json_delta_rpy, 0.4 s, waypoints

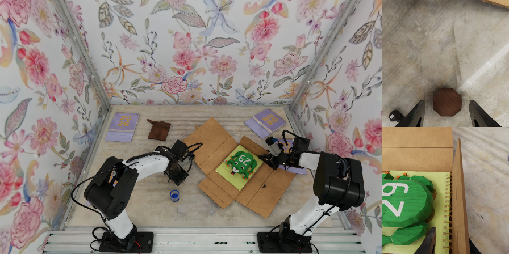R 371 -293 50, 53 61 -59, 74 -67 -1, 26. L 268 116 25, 16 -17 -97, -71 -70 0, 54. Camera -136 65 878, 64 -1 -77, 0 -100 1

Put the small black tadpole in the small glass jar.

{"right": {"rotation": {"roll": 0.0, "pitch": 0.0, "yaw": -0.1}}, "left": {"position": {"x": 18.3, "y": 19.6, "z": 56.5}, "rotation": {"roll": -0.1, "pitch": -0.8, "yaw": 15.7}, "grip": 0.53}}
